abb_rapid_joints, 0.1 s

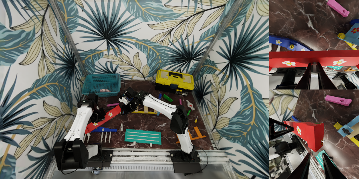R joints 51 123 112 -56 -25 19, 257 136 155, -12 55 -83, 58 -64 -51, 33. L joints 4 71 58 -71 10 -28, 214 288 141, 11 -17 -98, 51 -84 20, 17. Camera -114 68 893, 63 -1 -78, 0 -100 2
T_ROB_R: MoveAbsJ [51.2,122.8,111.8,-55.7,-25.3,18.8], vmax, fine, tool0;
T_ROB_R: g_MoveTo 33.3;
T_ROB_L: MoveAbsJ [3.9,70.9,58.0,-70.9,10.2,-28.5], vmax, fine, tool0;
T_ROB_L: g_MoveTo 16.7;

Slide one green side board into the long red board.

T_ROB_R: MoveAbsJ [49.3,119.7,114.0,-60.2,-26.0,15.5], vmax, fine, tool0;
T_ROB_R: g_MoveTo 34.1;
T_ROB_L: MoveAbsJ [3.9,70.9,58.0,-70.8,10.1,-28.5], vmax, fine, tool0;
T_ROB_L: g_MoveTo 0.0;
